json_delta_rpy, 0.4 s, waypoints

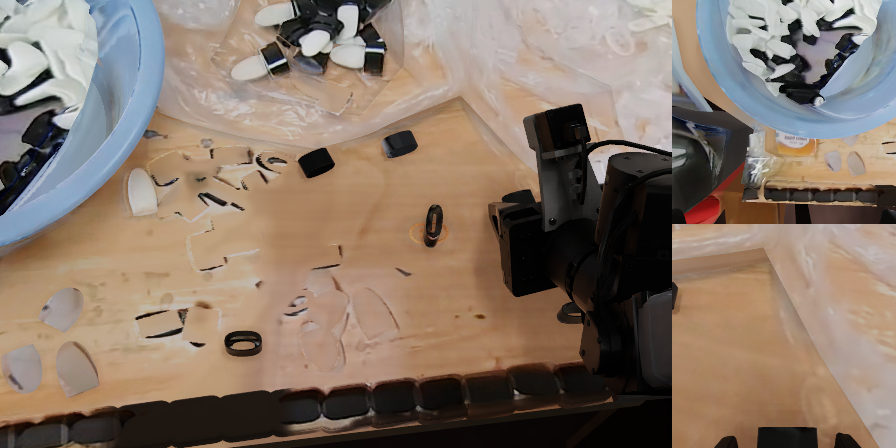R 347 -229 15, 77 13 -62, 16 -99 0, 47. L 274 282 310, 44 2 -90, 3 -100 -1, 92. Camera 2 3 699, 45 -9 -89, -11 -99 4

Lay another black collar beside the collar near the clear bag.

{"right": {"position": {"x": 1.1, "y": -0.9, "z": -0.5}, "rotation": {"roll": 0.0, "pitch": 0.0, "yaw": -0.6}, "grip": 0.16}, "left": {"position": {"x": 0.0, "y": -0.1, "z": 0.1}}}
